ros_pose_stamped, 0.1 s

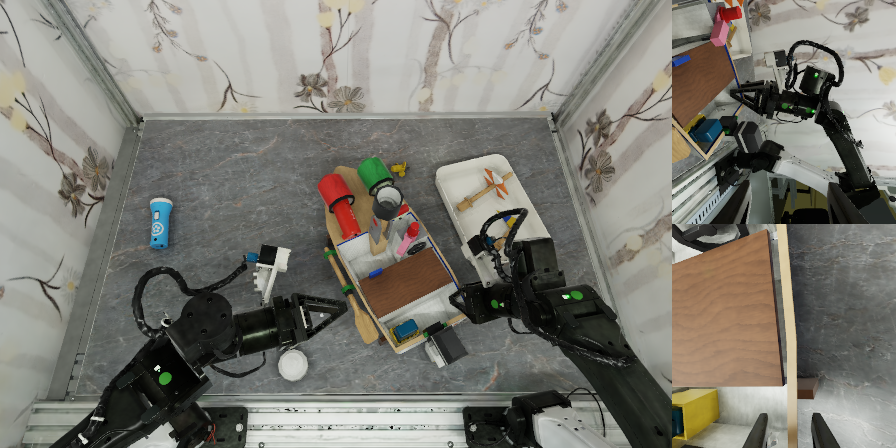R 221 -204 99, 30 42 -86, 32 -89 -33, 28. L 152 39 268, 28 -94 -18, -10 -21 97, 54. Camera 2 36 858, 45 0 -89, 0 -100 0
right_pose: {position: {x: 0.2211, y: -0.2040, z: 0.0992}, orientation: {x: -0.955, y: -0.128, z: -0.184, w: 0.195}}
right_gripper: {position: 0.0282}
left_pose: {position: {x: 0.1523, y: 0.0394, z: 0.2680}, orientation: {x: 0.765, y: 0.049, z: 0.143, w: 0.626}}
left_gripper: {position: 0.0538}

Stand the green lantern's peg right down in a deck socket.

right_pose: {position: {x: 0.2213, y: -0.2081, z: 0.0984}, orientation: {x: -0.955, y: -0.132, z: -0.184, w: 0.191}}
right_gripper: {position: 0.0288}
left_pose: {position: {x: 0.1521, y: 0.0393, z: 0.2680}, orientation: {x: 0.765, y: 0.048, z: 0.143, w: 0.626}}
left_gripper: {position: 0.0542}
